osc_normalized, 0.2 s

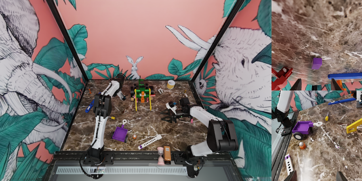R 242 -134 151, 0 95 -30, 95 -9 -30, 53. L 517 262 54, 26 38 -89, -83 56 -1, 40. Camera -118 71 880, 63 -2 -77, 0 -100 2

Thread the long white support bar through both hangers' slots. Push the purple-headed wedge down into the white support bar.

[-0.087, -0.023, -0.079, -0.119, -0.127, 0.152, -0.18, -0.001, -0.002, 0.015, 0.010, 0.001, -0.012, 0.13]
